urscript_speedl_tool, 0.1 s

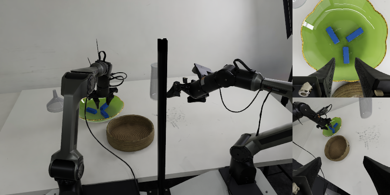R 117 510 889, -60 63 50, 80 45 40, 99. L -225 670 1111, -15 96 25, 87 1 49, 45. Camera 747, -1 50 87, 100 2 0

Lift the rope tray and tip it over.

speedl(in_tool([0.060, -0.091, -0.071, 0.20, 0.09, -0.34]), a=5) # right
rq_move(0) # right
speedl(in_tool([-0.068, -0.012, -0.051, -0.12, -0.01, 0.39]), a=5) # left
rq_move(140) # left
